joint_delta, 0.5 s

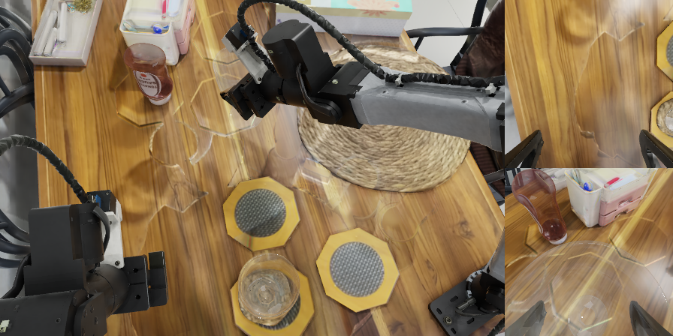R joints 19 113 77 -1 0 0, 521 -130 115, 75 27 -60, 33 -94 0, 82. L joints -23 85 71 -57 0 0, 301 182 149, 31 -12 -94, -40 -92 -1, 93. Camera 138 71 714, 34 -20 -92, -51 -86 0

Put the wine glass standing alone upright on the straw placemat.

R500466508513500500494 L500500500500500500501
